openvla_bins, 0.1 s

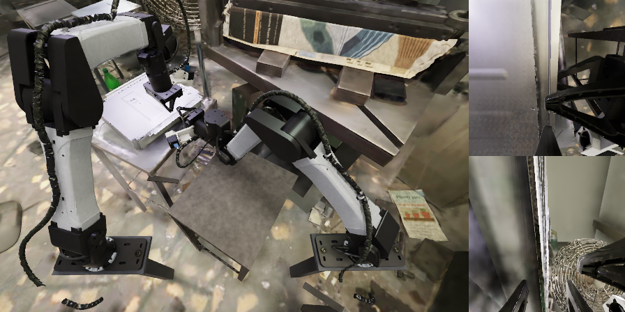R -182 -144 704, -76 -54 37, -1 -57 -82, 41. L -208 -153 663, 0 55 84, 78 53 -34, 0. Camera 561, 1 -56 -83

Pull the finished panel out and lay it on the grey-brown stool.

128 128 128 128 128 128 110 128 128 128 128 128 128 1
